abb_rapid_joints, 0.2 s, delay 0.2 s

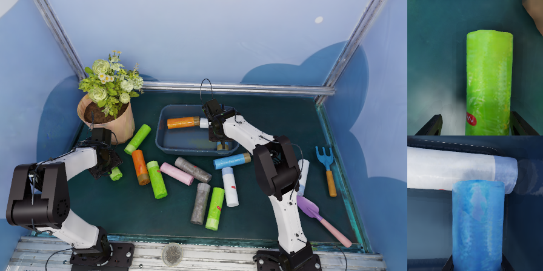R joints 31 128 102 -45 16 25, 457 -87 63, 41 -8 -91, 2 -100 9, 38. L joints 5 94 47 -26 -16 -37, 309 378 30, 26 30 -92, 70 -71 -3, 71. Camera -96 -42 870, 56 4 -82, 5 -100 -1
T_ROB_R: MoveAbsJ [31.5,128.1,102.0,-45.5,15.8,25.4], vmax, fine, tool0;
T_ROB_R: g_MoveTo 38.2;
T_ROB_L: MoveAbsJ [5.0,94.1,46.7,-26.0,-16.1,-36.6], vmax, fine, tool0;
T_ROB_L: g_MoveTo 71.0;

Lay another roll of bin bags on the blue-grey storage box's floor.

T_ROB_R: MoveAbsJ [30.0,131.9,100.1,-38.3,15.1,24.7], vmax, fine, tool0;
T_ROB_R: g_MoveTo 27.5;
T_ROB_L: MoveAbsJ [5.4,96.1,46.6,-21.1,-14.9,-34.8], vmax, fine, tool0;
T_ROB_L: g_MoveTo 71.6;
